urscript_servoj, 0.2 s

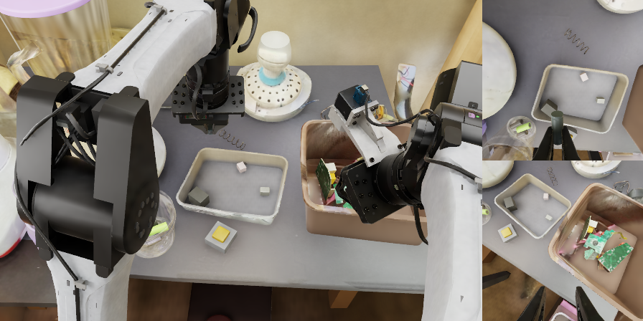R joints -23 68 59 -57 -25 -45, 272 -176 190, 49 26 -83, 46 -89 -1, 31. L joints -19 118 110 -72 -5 -18, 418 17 151, 18 3 -98, 1 -100 -3, 10. Camera -57 -20 665, 62 -2 -78, -3 -100 0
servoj([-0.4075, 1.1952, 1.0252, -1.0002, -0.4450, -0.7885]) # right
rq_move(170) # right
servoj([-0.3231, 2.0608, 1.9144, -1.2593, -0.0844, -0.3212]) # left
rq_move(229) # left

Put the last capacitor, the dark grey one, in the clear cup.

servoj([-0.2593, 1.9066, 1.8424, -1.3933, -0.0329, -0.1854]) # left
rq_move(239) # left
